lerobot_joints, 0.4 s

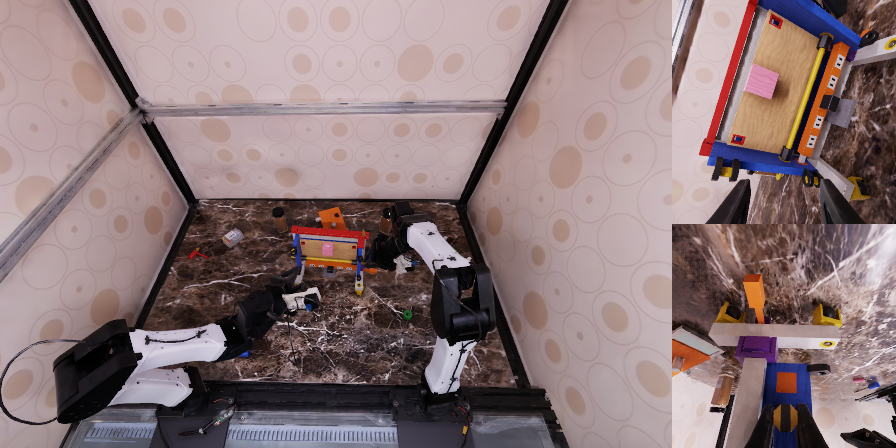R joints 10 105 82 -55 -31 108, 363 -157 123, 9 54 -84, -99 11 -4, 14. L joints -54 75 24 37 -25 59, 280 52 163, 87 -44 -24, -38 -28 -88, 51. Camera -121 -72 885, 64 2 -77, 2 -100 -1
{"right_j1.pos": 9.6, "right_j2.pos": 105.2, "right_j3.pos": 82.3, "right_j4.pos": -55.4, "right_j5.pos": -30.7, "right_j6.pos": 108.0, "right_grip.pos": 15, "left_j1.pos": -53.7, "left_j2.pos": 75.5, "left_j3.pos": 23.6, "left_j4.pos": 36.9, "left_j5.pos": -24.9, "left_j6.pos": 59.1, "left_grip.pos": 54}

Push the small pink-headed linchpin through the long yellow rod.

{"right_j1.pos": 9.4, "right_j2.pos": 105.1, "right_j3.pos": 82.2, "right_j4.pos": -55.1, "right_j5.pos": -30.3, "right_j6.pos": 108.2, "right_grip.pos": 13, "left_j1.pos": -58.5, "left_j2.pos": 72.7, "left_j3.pos": 32.9, "left_j4.pos": 4.7, "left_j5.pos": -39.8, "left_j6.pos": 29.0, "left_grip.pos": 54}
